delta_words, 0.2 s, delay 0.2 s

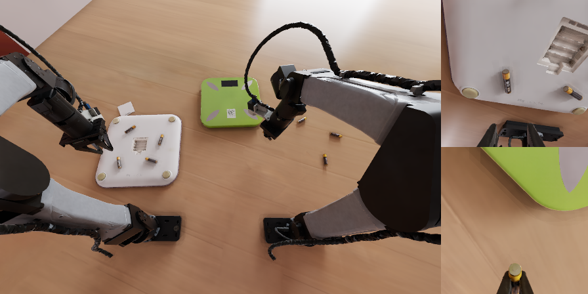R 169 500 257, -9 100 1, 71 6 70, 9. L -365 448 177, 10 96 -25, 94 -1 34, 29. Camera 556, 0 92 38, 100 0 0

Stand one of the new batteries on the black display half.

R left 91 up 52 away 116 tipaway 19 ccw 15 tipleft 33 close 9 L left 1 down 35 near 7 tipnear 2 close 1
